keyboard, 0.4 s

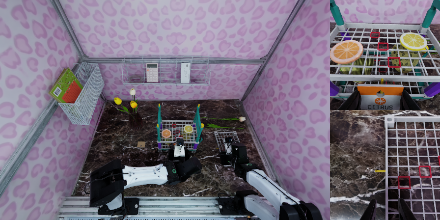R 344 837 341, -3 77 64, 100 0 5, 28. L 61 724 335, 3 39 92, 100 1 -3, 49. Camera 886, -1 77 63, 100 1 0

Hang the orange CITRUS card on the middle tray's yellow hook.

L> d1 w5 q1 x5
